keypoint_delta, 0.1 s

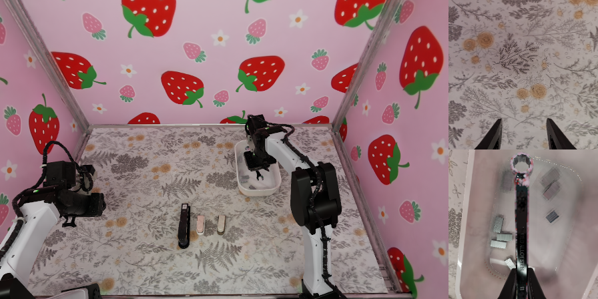R 116 793 578, -5 97 26, 97 -2 26, 14. L -407 744 389, -1 91 41, 100 0 2, 49. Camera 885, 0 77 64, 100 0 0

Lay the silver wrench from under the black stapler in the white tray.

R505529516505495516479496509 L500500500505500500496500500
